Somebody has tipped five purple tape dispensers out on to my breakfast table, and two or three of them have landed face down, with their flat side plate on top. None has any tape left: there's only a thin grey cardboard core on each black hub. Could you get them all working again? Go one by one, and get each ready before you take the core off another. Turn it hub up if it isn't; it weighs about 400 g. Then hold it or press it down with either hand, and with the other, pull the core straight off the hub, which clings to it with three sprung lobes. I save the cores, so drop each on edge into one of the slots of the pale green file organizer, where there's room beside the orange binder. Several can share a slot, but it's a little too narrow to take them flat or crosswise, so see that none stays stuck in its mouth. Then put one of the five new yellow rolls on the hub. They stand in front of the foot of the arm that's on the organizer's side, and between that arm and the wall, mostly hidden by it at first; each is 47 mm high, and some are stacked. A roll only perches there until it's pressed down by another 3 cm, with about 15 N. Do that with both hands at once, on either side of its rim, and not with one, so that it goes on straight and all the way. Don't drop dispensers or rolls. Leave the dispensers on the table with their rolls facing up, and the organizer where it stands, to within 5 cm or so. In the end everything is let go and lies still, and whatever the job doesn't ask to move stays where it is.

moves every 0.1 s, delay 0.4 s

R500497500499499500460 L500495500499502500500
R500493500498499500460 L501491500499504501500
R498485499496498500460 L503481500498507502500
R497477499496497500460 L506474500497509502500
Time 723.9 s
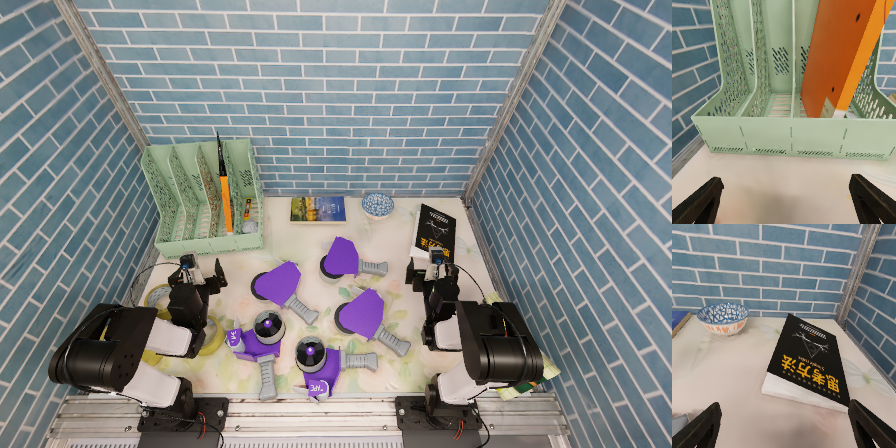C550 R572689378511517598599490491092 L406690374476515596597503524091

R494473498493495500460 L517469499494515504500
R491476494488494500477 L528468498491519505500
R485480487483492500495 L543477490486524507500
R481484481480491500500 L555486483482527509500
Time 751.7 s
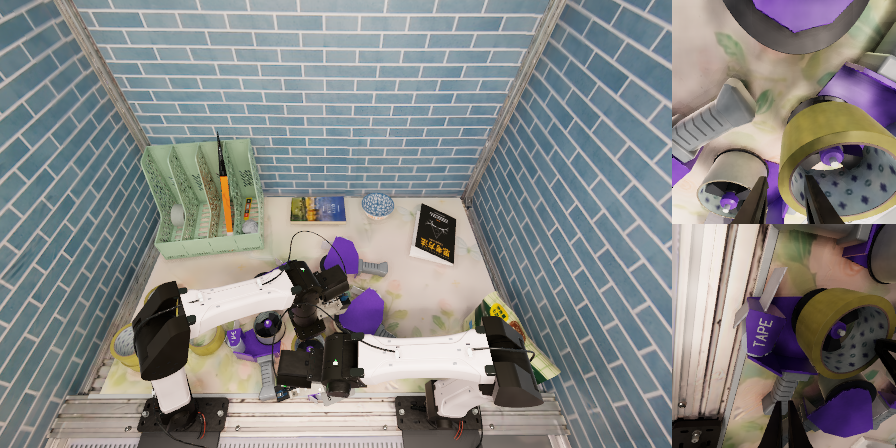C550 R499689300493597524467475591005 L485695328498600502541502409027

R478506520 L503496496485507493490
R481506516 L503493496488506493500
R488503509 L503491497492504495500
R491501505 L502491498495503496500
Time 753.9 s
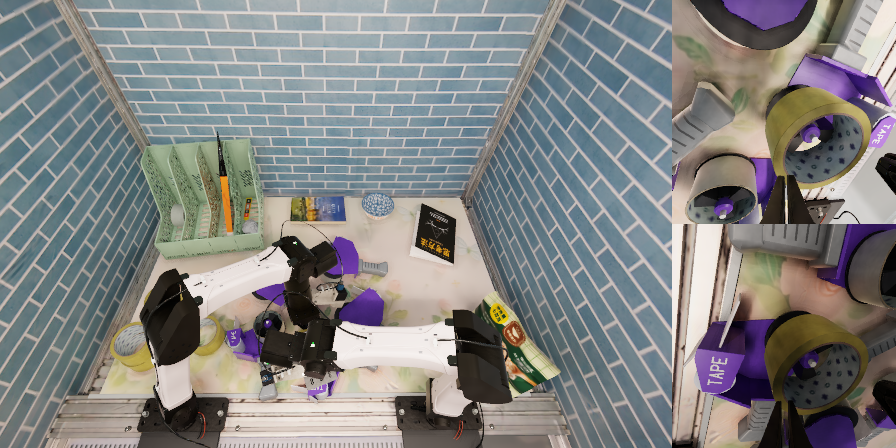C550 R490694308492597524467475591005 L484694328507596474534474410003

R508514498499500497500 L499511500
R509515498499500496500 L499512499500500501500
R511516498499501495500 L498513498499500502500
R512516498499501494500 L498513498
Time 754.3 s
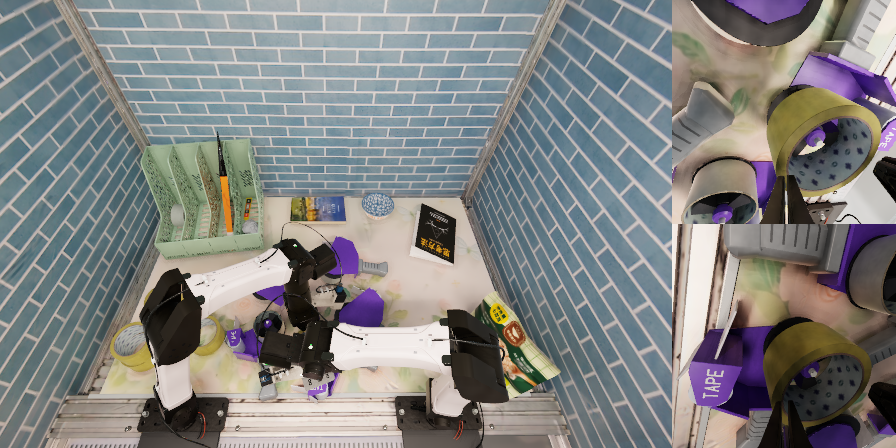C550 R489696308491597524467474591005 L484696328507596474534474410003

R511519498499501495500 L497518498
R512524498499501495500 L497522497
R512528498499501495500 L497526497
R512530498499500494500 L497527497499501503500
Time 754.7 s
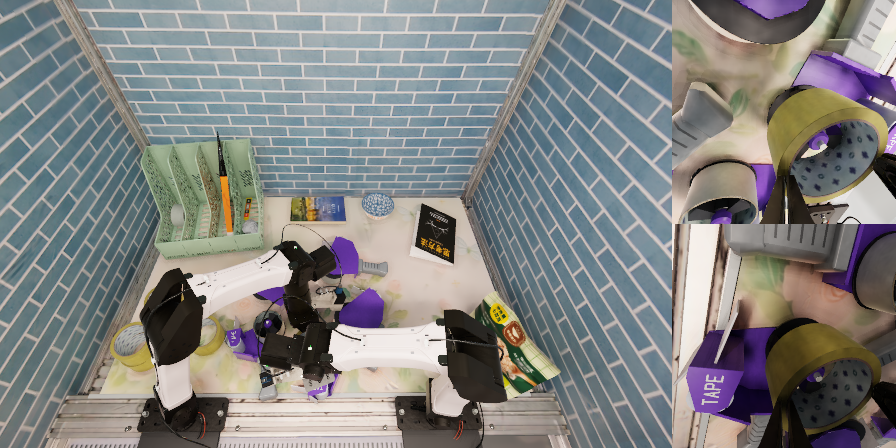C550 R489698308492597524467475591005 L484697328507596474534474410003

R511526498499500495500 L499525498
R510523499499501496500 L499522498
R511520499499501496500 L499519498
R513519498499501495500 L498518497
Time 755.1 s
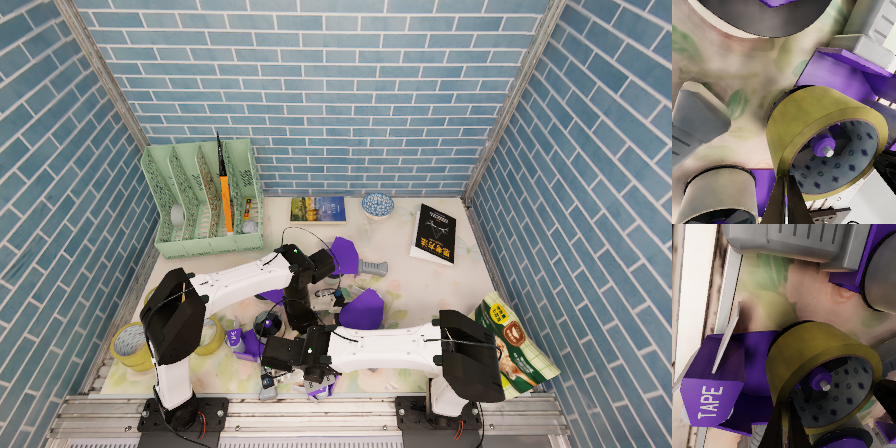C550 R490702307493597523466475591005 L483701327506596473534473410003

R515519498499501494500 L496518496499501503500
R517521498499501493500 L494520495498501504500
R518522498498501492500 L493521493498501505500
R518522498498501492500 L493521493498501505500
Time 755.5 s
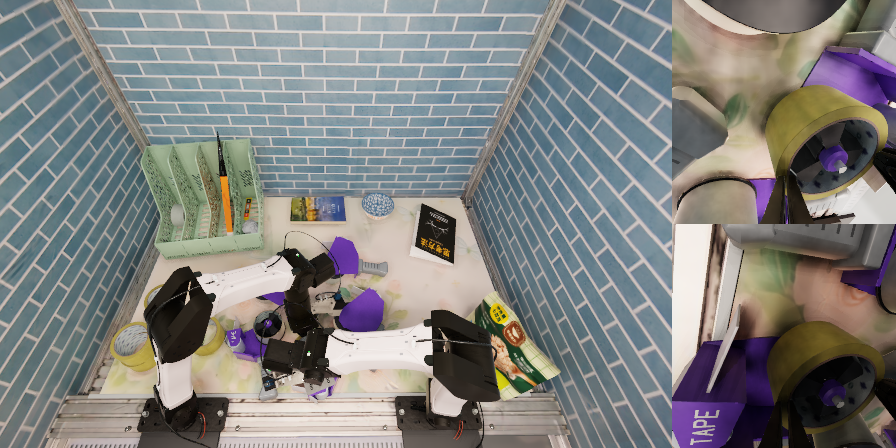C550 R490705307493597523466476591005 L483704327506596473534473410003

R518521498498501492500 L493521493498501505500
R518521498498501492500 L493521494498501505500
R518521498498501492500 L493521494498501505500
R518521498498501492500 L493520494498501505500
R518521498498501492500 L493520494498501505500
R518521498498501492500 L493521494498501505500
R518521498498501492500 L493521494498501505500
R518521498498501492500 L496514497499501503500
R518521498498501492500 L498507500501500501500
R518521498498501492500 L500492501501500500500
R518521498498501492500 L502477502502500498500
R512514498499501495500 L495466504507500492500
R507508499500500498500 L487459505511501486500
R505491499500500499500 L470463505515501481500
R503474500501500500500 L461471507518501477500
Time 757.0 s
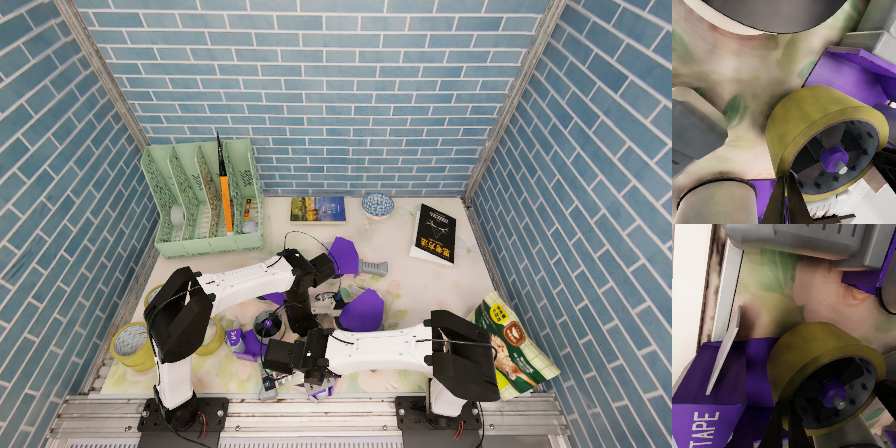C550 R490705307493597523466476591005 L483703327506596473534473410003

R486463504507506502500 L458485510519502476540
R469456508514512504500 L461491513521504475540
R454467513520518505495 L466495515522505474540
R449485515523521502495 L468496516523506473540
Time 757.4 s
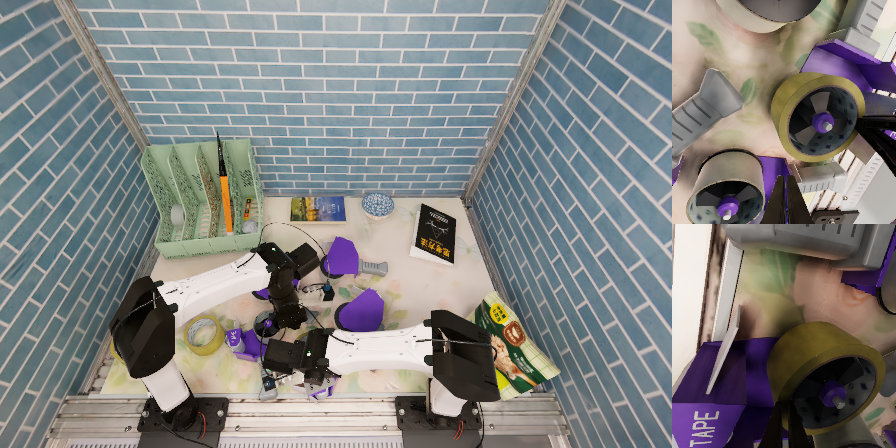C550 R490704307493597523466476591005 L474692328521597484532478408003

R457502518522522500500 L476500514522507475539
R463506519521521501500 L483504512521508478519
R480507516518518502500 L496506509518509482505
R492508512516514502500 L503505508516509486500
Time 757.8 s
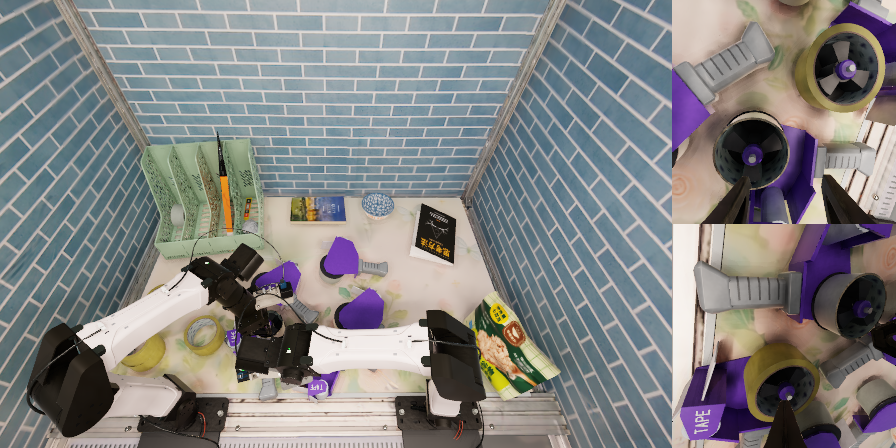C550 R472692309488592536479462590000 L457692330541591500532485407071

R502504508512509501500 L509499507513507490500
R503500505508506501500 L509495507510505493500
R504498504506504500500 L507493507508503495500
R504499503505503500500 L505495505506502496500
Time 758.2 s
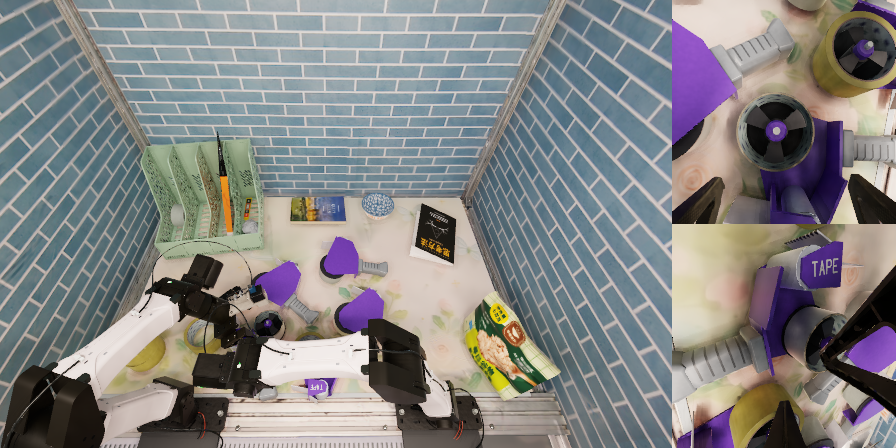C550 R461696313494586551494448585000 L450696332556582509528491404090

R504499503505502499500 L504496504505502496500
R503499502505501499500 L504496503505501497500
R504500501504501499500 L503497502504501497500
R503501500 L502498501503501498500
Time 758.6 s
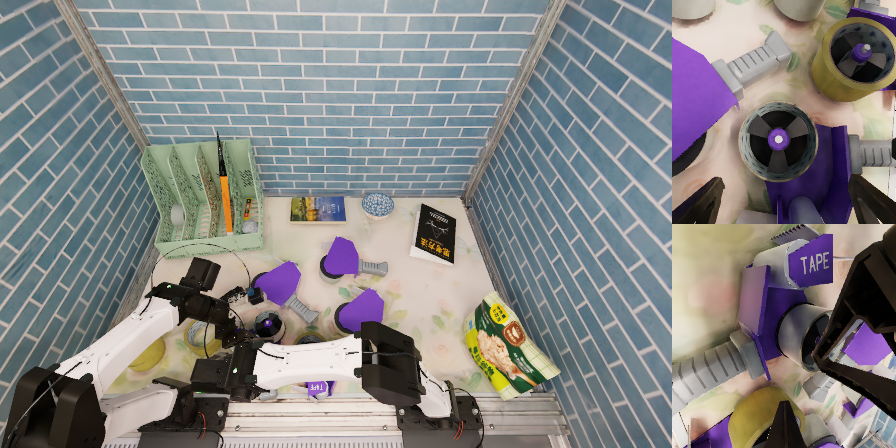C550 R461697314495584554497446584000 L451696333559580511525495403090

R503502501
R503503501
R503503500
R502503500
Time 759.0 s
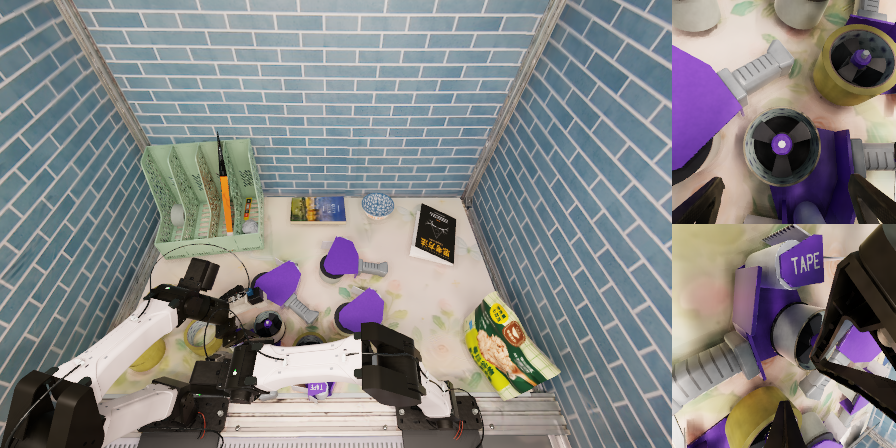C550 R461696315495582557499442582000 L452695333562578513523498403090

R501502500
hold
hold
hold
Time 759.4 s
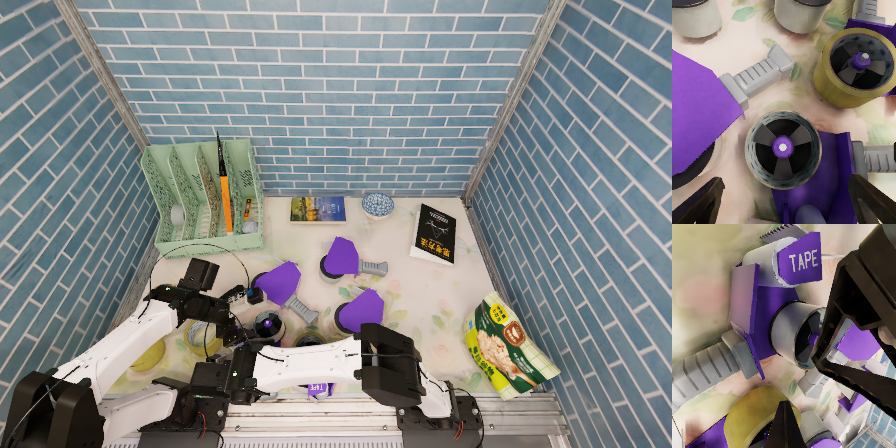C550 R461696315496581558499442581000 L452695334562577514523499403090

hold
R499507499 L502509501
R497513499 L506517502
R494523498 L509527505
R490528497 L512531508
R490523497 L511528510
R491516498500500503500 L509522511503498501500
R492509498500500504500 L511515511503498501500
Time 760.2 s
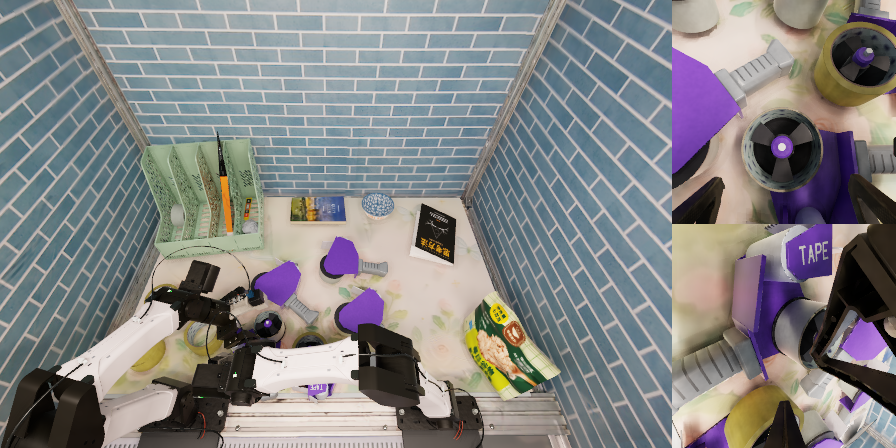C550 R462700315498581558497442581000 L453700333562577512523497403090

R493507498500500504500 L513512510502498501500
R494511498500500503500 L514510511502498501500
R495513498 L513510510502497501500
R500519495497500500500 L509508508501497502500
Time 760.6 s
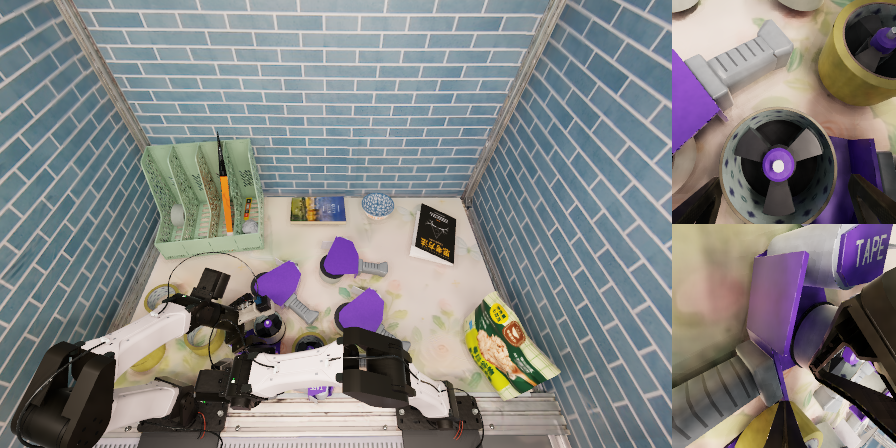C550 R461707315499581558496442581000 L456708334563577511522497402090

R505526491493500497500 L505505507501497502500
R510534488489500494500 L502502507501497502500
R515542485486501491500 L501502505
R519551481484501489500 L501502504
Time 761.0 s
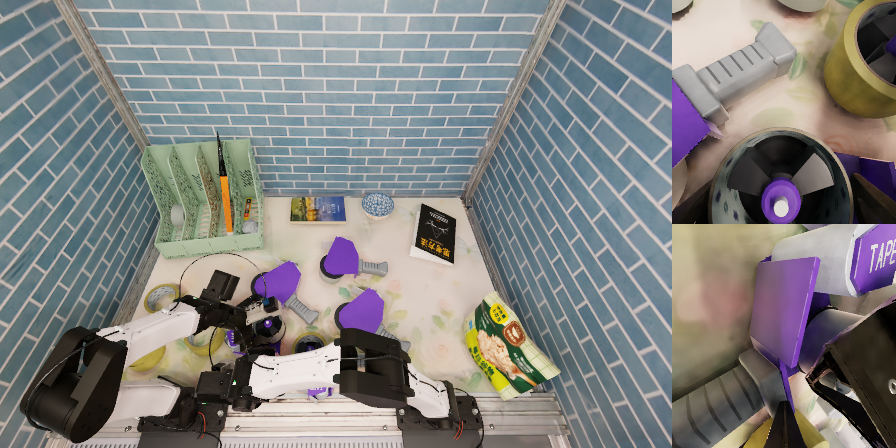C550 R461709315498580560497440580000 L460711335563577512521497402090

R523559477481500486500 L501502503
R523559477481500486500 L500502503500499501479
R523558477481500486500 L500501503500499501479
R523558477481500486500 L500500502501500500488
